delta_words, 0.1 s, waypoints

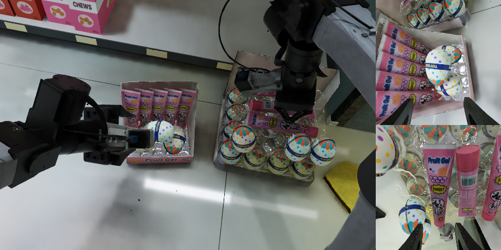R 264 532 364, 22 97 -5, 26 -1 97, 41. L -62 580 320, 63 64 44, 3 55 -84, 65. Camera 700, 8 86 51, 100 -10 0

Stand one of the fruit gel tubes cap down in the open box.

R left 1 tipaway 0 close 1 L right 17 near 1 tipaway 2 cw 5 close 1
